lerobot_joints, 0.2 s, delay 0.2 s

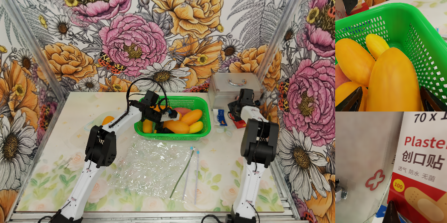R joints -13 131 100 -19 -4 59, 575 -429 58, 65 -8 -76, -73 -35 -59, 0. L joints -28 153 138 -44 49 66, 464 -95 73, -7 -83 -56, -95 22 -21, 84. Camera -136 -47 878, 65 -2 -76, -1 -100 1
{"right_j1.pos": -12.8, "right_j2.pos": 130.9, "right_j3.pos": 99.6, "right_j4.pos": -18.9, "right_j5.pos": -4.3, "right_j6.pos": 59.2, "right_grip.pos": 0, "left_j1.pos": -28.3, "left_j2.pos": 153.1, "left_j3.pos": 137.7, "left_j4.pos": -44.5, "left_j5.pos": 49.3, "left_j6.pos": 66.2, "left_grip.pos": 88}

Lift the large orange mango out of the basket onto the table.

{"right_j1.pos": -13.1, "right_j2.pos": 132.7, "right_j3.pos": 100.6, "right_j4.pos": -21.4, "right_j5.pos": -5.2, "right_j6.pos": 58.9, "right_grip.pos": 0, "left_j1.pos": -29.4, "left_j2.pos": 155.1, "left_j3.pos": 138.7, "left_j4.pos": -41.6, "left_j5.pos": 47.2, "left_j6.pos": 63.5, "left_grip.pos": 88}
